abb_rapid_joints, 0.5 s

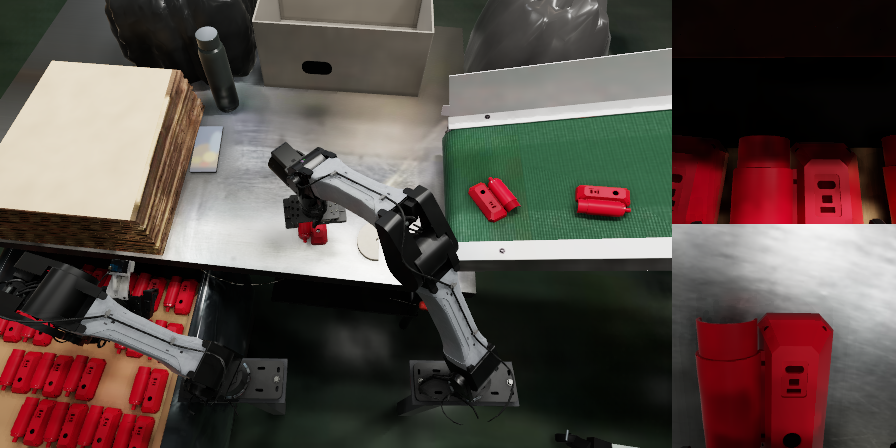R joints 44 130 107 -61 6 36, 347 75 53, 14 -1 -99, 12 -99 3, 88. L joints 71 132 52 2 43 72, 219 517 -93, 69 -7 -72, -10 -99 0, 75. Camera -106 30 889, 47 0 -88, 1 -100 1
T_ROB_R: MoveAbsJ [43.7,130.4,107.0,-61.3,6.4,35.9], vmax, fine, tool0;
T_ROB_R: g_MoveTo 87.5;
T_ROB_L: MoveAbsJ [71.1,131.9,52.2,2.5,42.7,71.7], vmax, fine, tool0;
T_ROB_L: g_MoveTo 74.8;

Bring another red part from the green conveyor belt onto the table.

T_ROB_R: MoveAbsJ [32.4,108.9,91.8,-68.1,10.0,8.6], vmax, fine, tool0;
T_ROB_R: g_MoveTo 88.0;
T_ROB_L: MoveAbsJ [75.1,124.0,52.9,-10.9,43.5,77.4], vmax, fine, tool0;
T_ROB_L: g_MoveTo 75.7;
